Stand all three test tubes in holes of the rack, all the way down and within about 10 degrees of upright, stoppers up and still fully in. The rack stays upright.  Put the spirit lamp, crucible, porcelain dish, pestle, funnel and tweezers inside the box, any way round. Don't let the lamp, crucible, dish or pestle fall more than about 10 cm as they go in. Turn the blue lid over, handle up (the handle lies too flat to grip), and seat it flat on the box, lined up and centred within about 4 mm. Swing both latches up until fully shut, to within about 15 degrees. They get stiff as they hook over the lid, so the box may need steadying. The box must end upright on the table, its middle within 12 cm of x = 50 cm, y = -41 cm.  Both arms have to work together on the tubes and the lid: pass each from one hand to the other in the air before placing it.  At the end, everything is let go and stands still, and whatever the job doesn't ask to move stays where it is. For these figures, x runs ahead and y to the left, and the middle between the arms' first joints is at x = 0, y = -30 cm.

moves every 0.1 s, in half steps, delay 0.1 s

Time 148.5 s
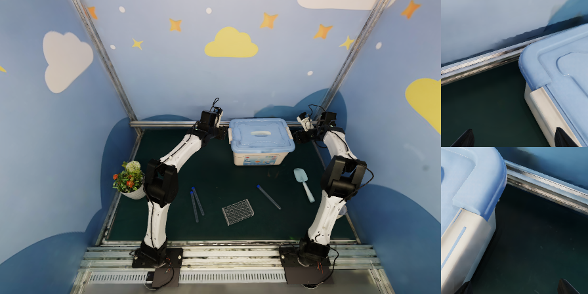C551 R610684419471569566590496543069 L504672417537558573591494458070

L475606493473494524500
L477604495475494523500
L481596492474494519500
L484576488480496515500
L488542487487498510500
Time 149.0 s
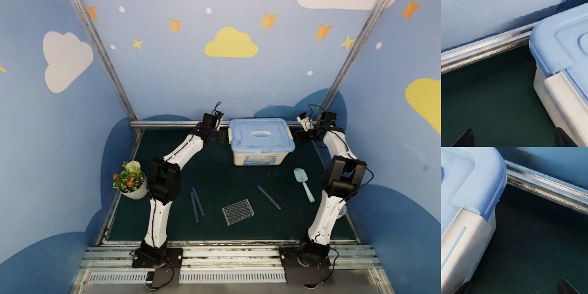C551 R610684419471569566590496543069 L501682418530566569592499460070

L493512491495498505500
L497500494
hold
L500496498
L502494500
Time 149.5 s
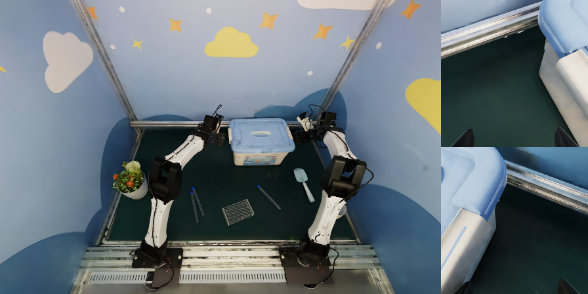C551 R610684419471569566590496543069 L500686416527570566592501461070

L502494500
L502494500
L502494500
L500494500
L500494500
L500494500
L510494501
L518492500
L524492499
L528492498
L526498501
L522506501
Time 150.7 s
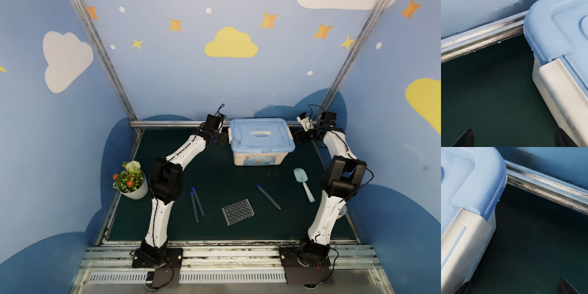C551 R610684419471569566590496543069 L504683416528569567592501460070

L520512501
L529514502
L534514502
L540514501
L540514501497504494500
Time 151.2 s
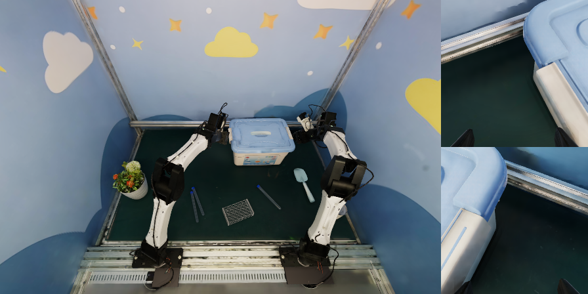C551 R610684419471569566590496543069 L504682415524570567593504463070

L538516501499504494500
L536518501499506492500
L536518501499506492500
L536518501499506492500
L536518501499508492500
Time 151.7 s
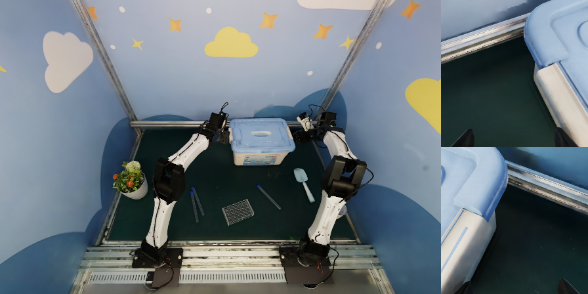C551 R610684419471569566590496543069 L504682416523570568593504464070

L536518501499508494500
L534516500499508494500
L532514496497508494500
L529512492498508496500
L527512489496510499500
